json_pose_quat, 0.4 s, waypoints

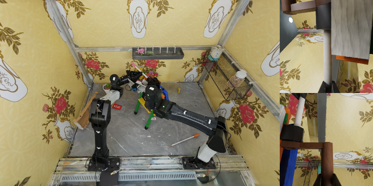R 368 -26 411, 98 -22 -1, 1 1 100, 16. L 493 58 359, 25 -94 25, 15 -21 -96, 10. Camera -140 64 889, 65 0 -76, -1 -100 -1
{"right": {"position": [0.368, -0.026, 0.411], "rotation": [0.552, 0.551, 0.449, 0.436], "gripper": 0.016}, "left": {"position": [0.493, 0.058, 0.359], "rotation": [0.138, -0.050, 0.612, -0.777], "gripper": 0.010}}

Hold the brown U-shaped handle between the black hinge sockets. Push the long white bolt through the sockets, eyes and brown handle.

{"right": {"position": [0.368, -0.026, 0.415], "rotation": [0.553, 0.553, 0.445, 0.437], "gripper": 0.000}, "left": {"position": [0.481, 0.050, 0.357], "rotation": [0.131, -0.052, 0.618, -0.773], "gripper": 0.000}}
